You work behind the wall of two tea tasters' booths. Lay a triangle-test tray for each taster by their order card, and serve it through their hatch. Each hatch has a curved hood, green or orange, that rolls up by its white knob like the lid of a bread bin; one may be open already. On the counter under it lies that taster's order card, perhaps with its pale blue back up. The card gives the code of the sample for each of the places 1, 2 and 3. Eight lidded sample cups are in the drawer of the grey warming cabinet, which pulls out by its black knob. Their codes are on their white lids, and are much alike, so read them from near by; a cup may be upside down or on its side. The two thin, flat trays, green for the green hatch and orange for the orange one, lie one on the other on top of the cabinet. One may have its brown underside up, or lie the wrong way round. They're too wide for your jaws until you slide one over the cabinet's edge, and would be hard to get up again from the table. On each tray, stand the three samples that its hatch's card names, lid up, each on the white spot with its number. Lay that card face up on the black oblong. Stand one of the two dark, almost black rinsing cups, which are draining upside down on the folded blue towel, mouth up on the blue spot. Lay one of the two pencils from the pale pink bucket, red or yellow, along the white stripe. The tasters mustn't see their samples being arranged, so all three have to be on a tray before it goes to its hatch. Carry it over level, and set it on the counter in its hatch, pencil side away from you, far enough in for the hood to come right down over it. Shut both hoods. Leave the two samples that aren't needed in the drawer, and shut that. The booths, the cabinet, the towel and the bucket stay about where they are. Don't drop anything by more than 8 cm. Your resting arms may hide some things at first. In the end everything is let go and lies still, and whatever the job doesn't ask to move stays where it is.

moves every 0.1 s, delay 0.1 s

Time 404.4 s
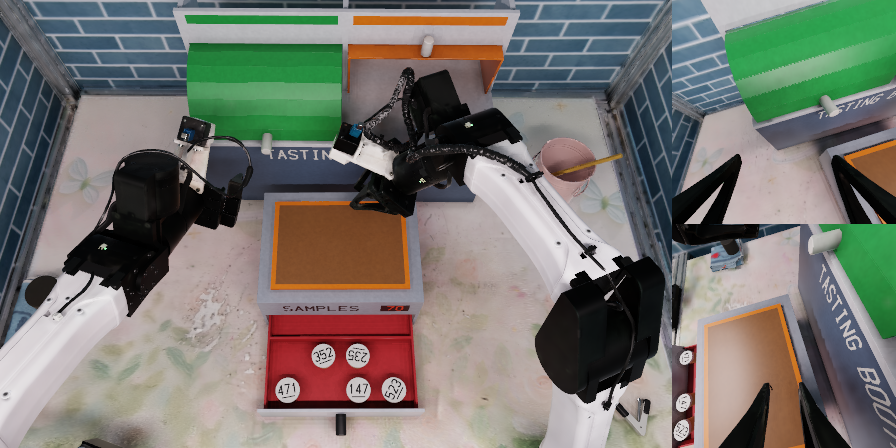C563 R504675346436577507521508597030 L451660354516549586595516473093

R484509498494492500500
R486509496494493500500
R488509495494494500500
R489509494494494500500
R491508494494495501500
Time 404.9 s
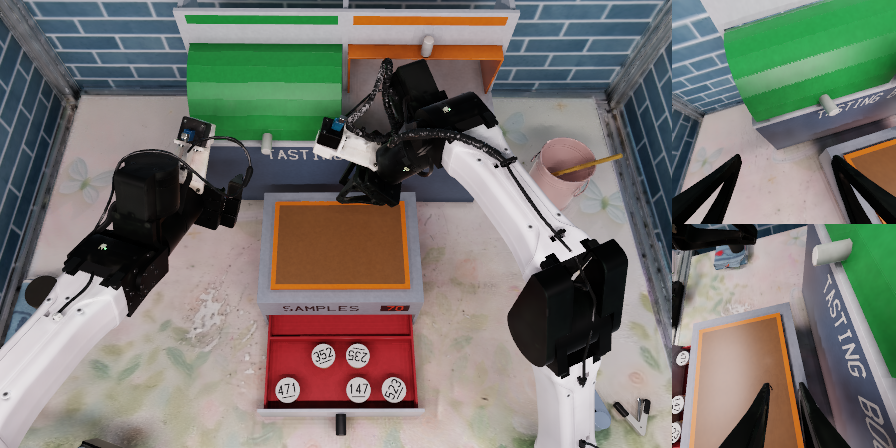C563 R499676349436577502515509598030 L451660354517549586595516473093

R491508496495496501500
R491508497495496501500
R492507496496497501500
R494507494496497501500
R496507492495497501500
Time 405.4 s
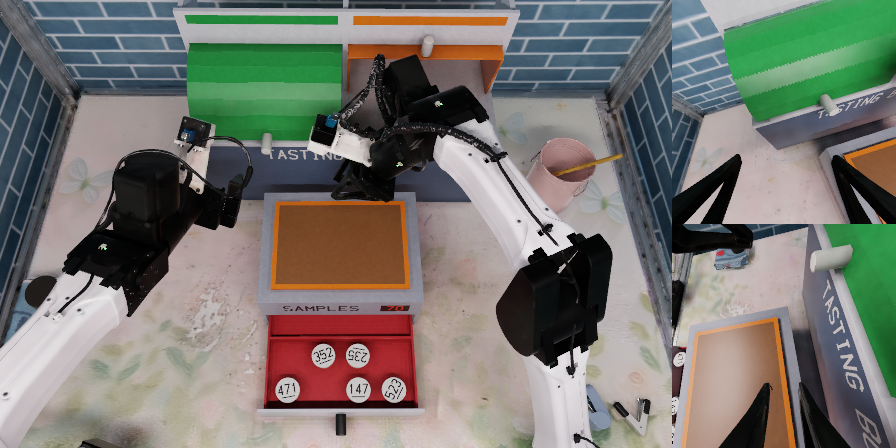C563 R497676351436577501513509599030 L451660354517549586595516473093

R496507492495498501500
R496507492495498501500
R496507492495498501500
R497507493495498500500
R498507495496498500500
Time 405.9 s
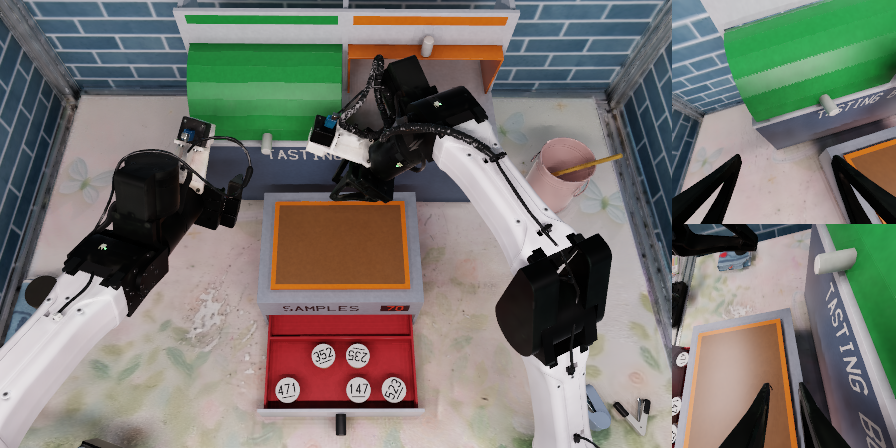C563 R496676350435576499511510599030 L451660354517549586595516473093

R499505497
hold
R500495501
R500495501
R500495502
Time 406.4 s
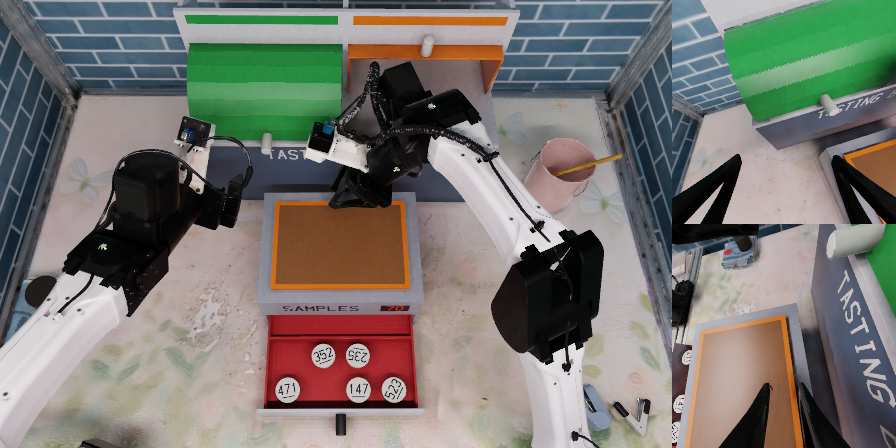C563 R496679349436576495510515598030 L451660354517549586595516473093

R500496501
R500496501
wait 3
R500500501
R500502502501501500500
R500506503502500500500
R499511503
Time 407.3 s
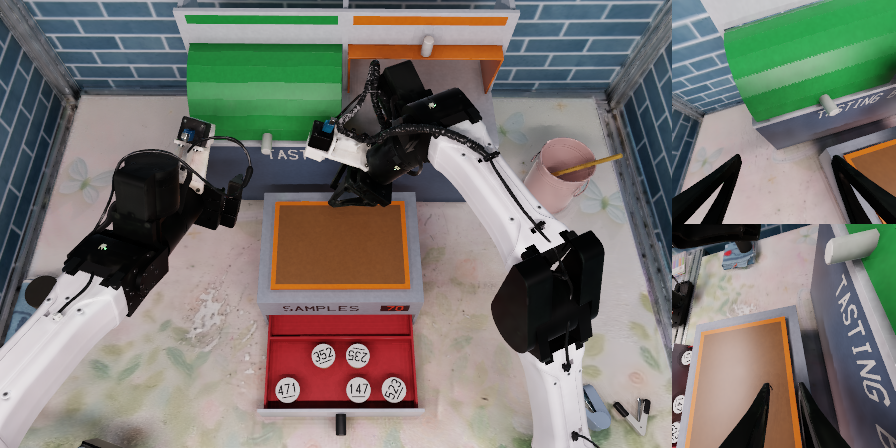C563 R496678349435576496510514599030 L451660354517549586595516473093

R500511502
R500511501
R500509502
R501510501
R501509501
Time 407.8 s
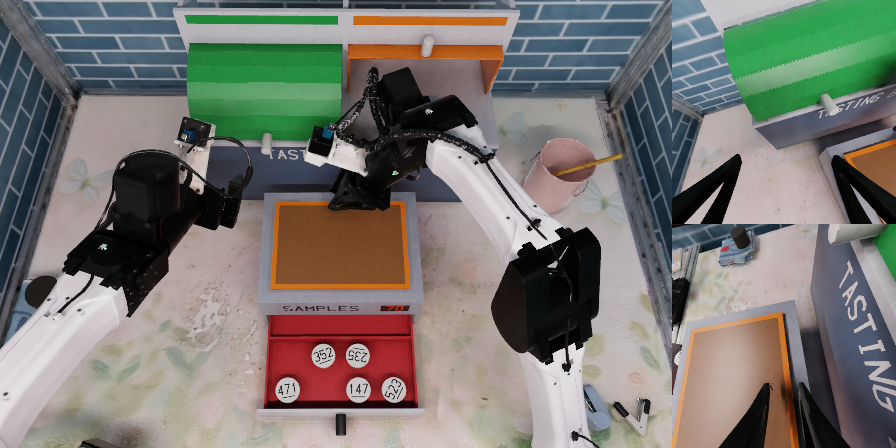C563 R496683349435576496510514599030 L451660354517549586595516473093

R502508499
R502506498501500500500
R502501499
R502501499
R502501499
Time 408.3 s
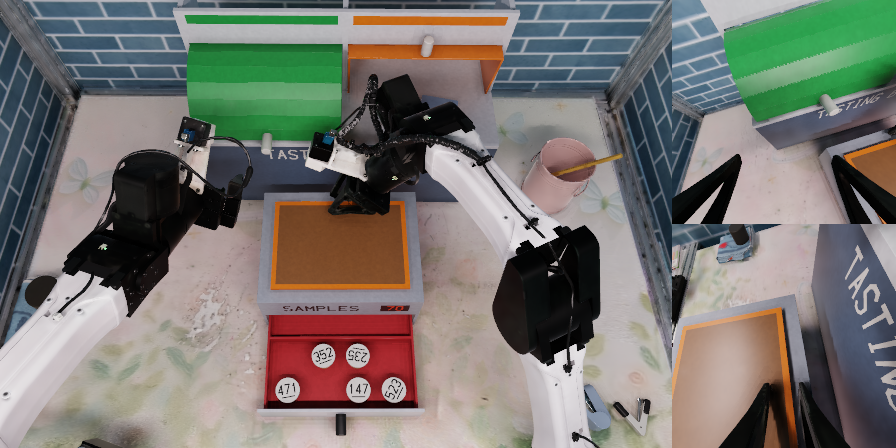C563 R496685349435576495509514599030 L451660354517549586595516473093

R502501499
R503501499
R503501499
R502501499
R502501499
R502501499
R502501499
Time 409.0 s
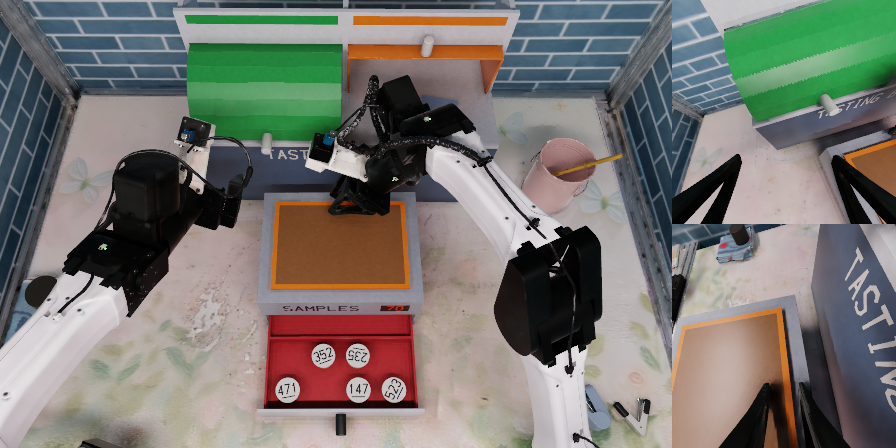C563 R496685349435576496509513599030 L451660354517549586595516473093

R502501499
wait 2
R502500496
R502500493
R502500487
R501500483
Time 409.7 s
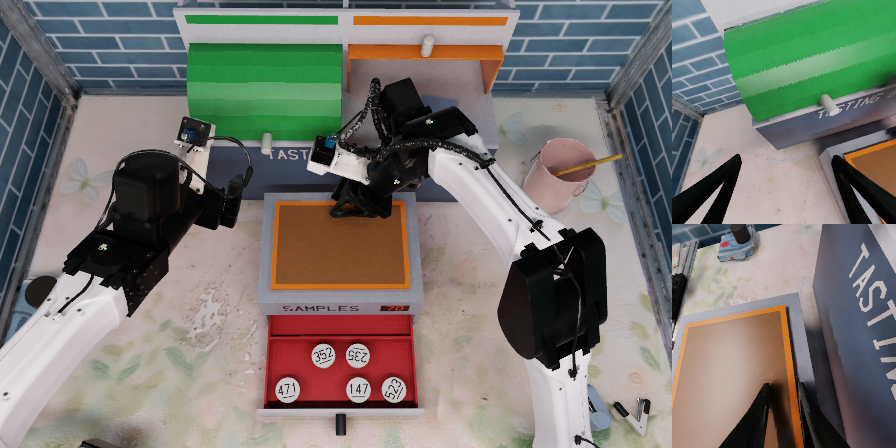C563 R497685347435576496509513599030 L451660354517549586595516473093

R500500480
R498500478
R497500479
R497500479
R496499486
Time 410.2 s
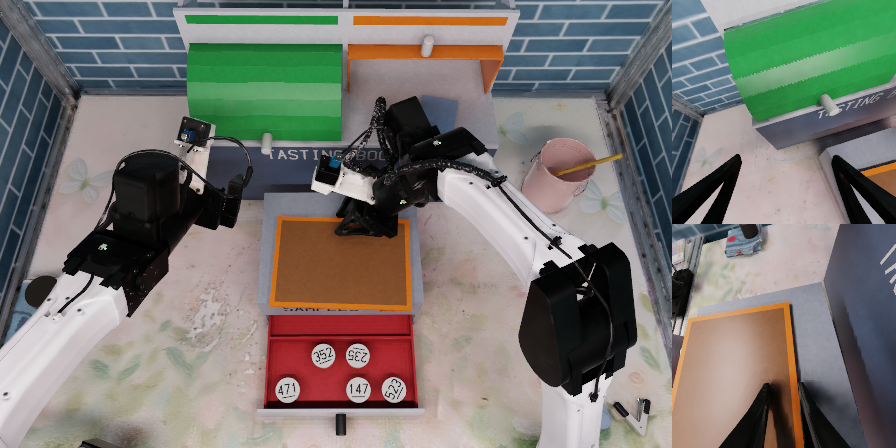C563 R498685339436576496509513599030 L451660354517549586595516473093

R495499494
R495497499
R496495501
R496488502
R496482503
R494473508
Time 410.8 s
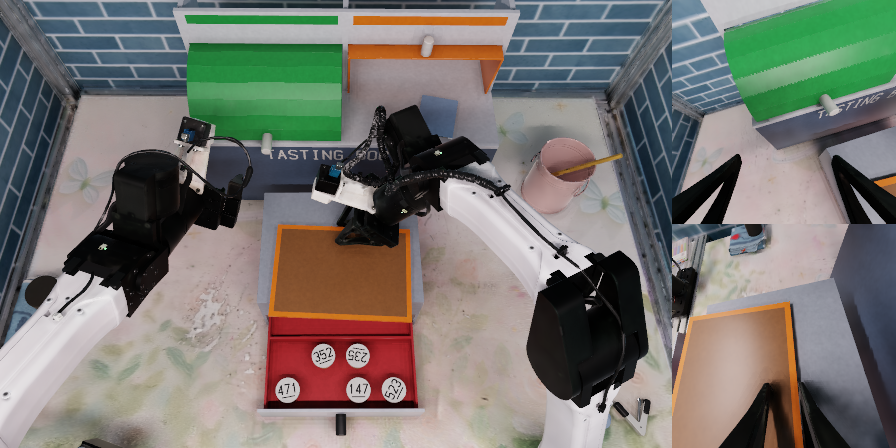C563 R499685336436577495509514599030 L451660354517549586595516473093

R494468513
R494478511
R497495507
R498511501495500498500
R498513502495500499500
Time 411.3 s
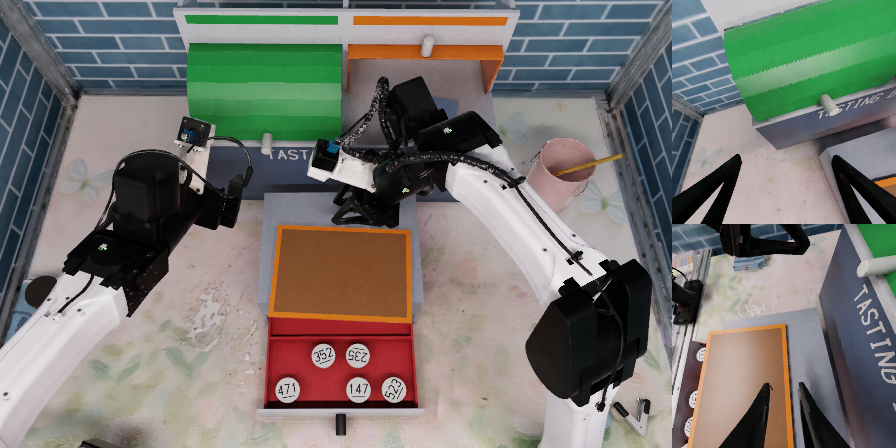C563 R497673338435576499509510599030 L451660354517549586595516473093

R496509504
R496507506
R496505505
R497501503
R498498501
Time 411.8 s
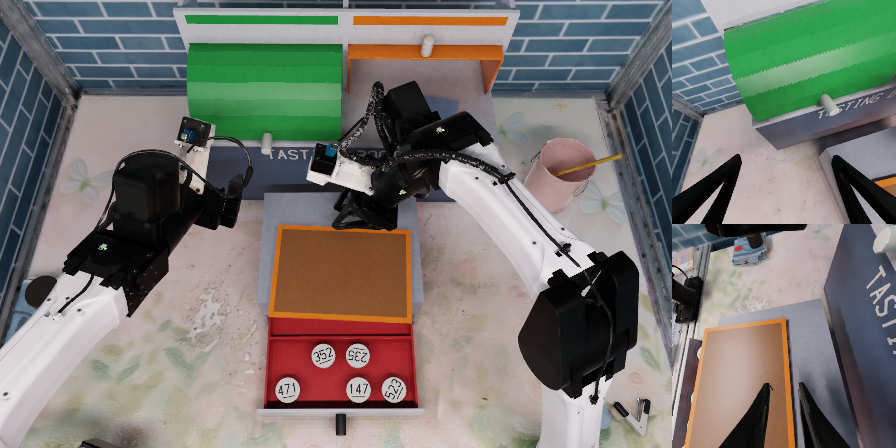C563 R497677338436577495509513599030 L451660354517549586595516473093

R498496501
R498497501
R498497500
hold
hold
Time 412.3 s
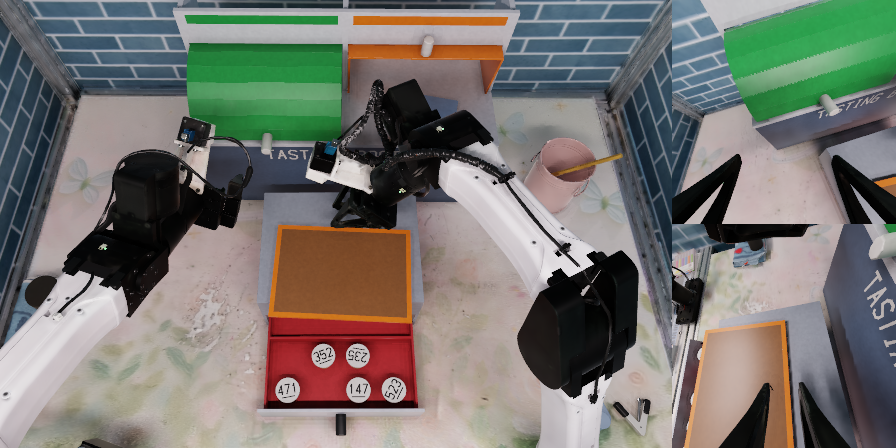C563 R497676339436576496509513599030 L451660354517549586595516473093

hold
R504499501501502500500 L503499497502500503460
R507497502502505500500 L505498495504500507460
R516494500504509501500 L511497488507500513460
R525487499506512501500 L517495483510501519472
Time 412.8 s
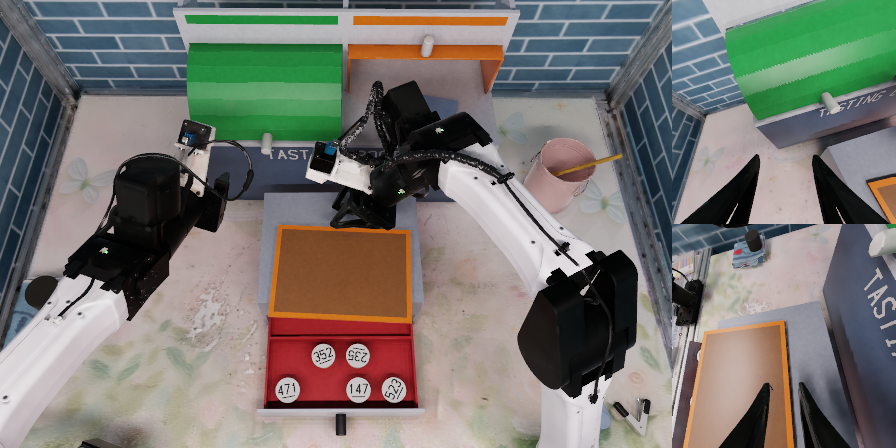C563 R497677339435576496510514599030 L451660353515548586595517473054

R533476498508515501500 L520495477512501522482
R535470499510516501500 L519495476513501524495
R537474496510517501500 L518496474513500525500
R539481493508517500500 L518496474513499525500
R540484491507517499500 L518496472513499525500
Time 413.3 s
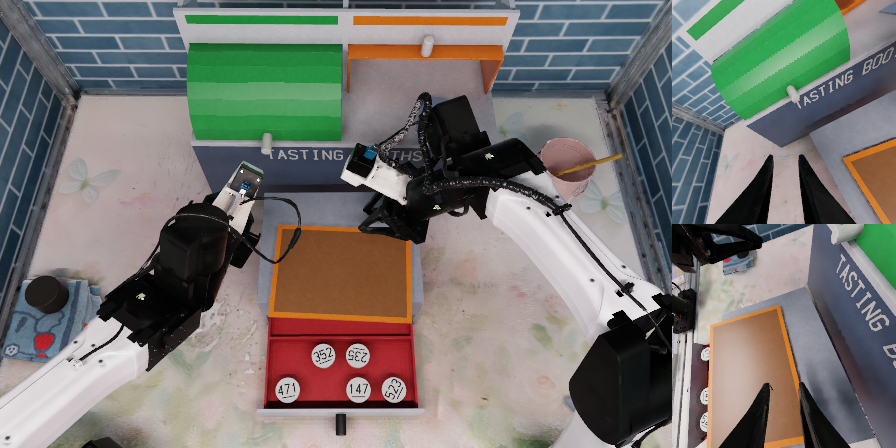C563 R509672334434575510527511596030 L463661341511539591584545471026

R541484492507517499500 L518496472513499525500
R541484491507518499500 L518496471513499524500
R542485490506518499500 L519496471513499524500
R542486489506518498500 L519496470513499524500
R542487488506517498500 L519497470513499524500
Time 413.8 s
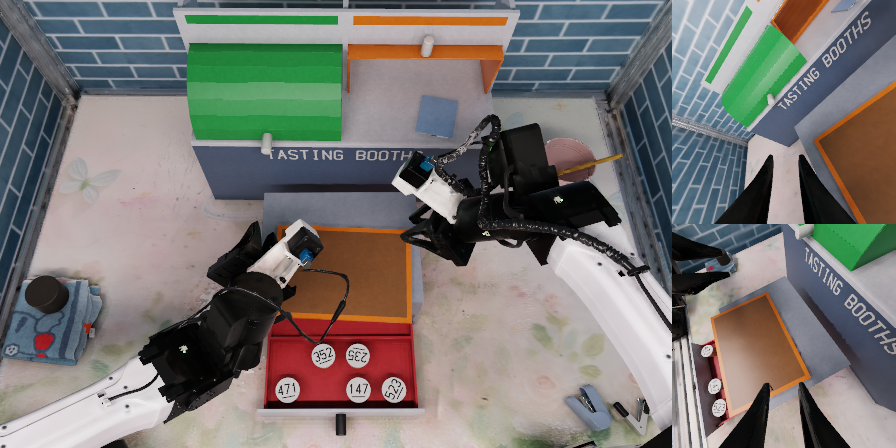C563 R524667329437574526546508588030 L475662327508527596565572475026

R541488487506517498500 L520501470512499525500
R542489487505517498500 L521503470512499525500
R541489486505517498500 L522504470511500525500
R541491485504516498500 L523504469511501524500
R532495486502513498500 L516502477509500519500
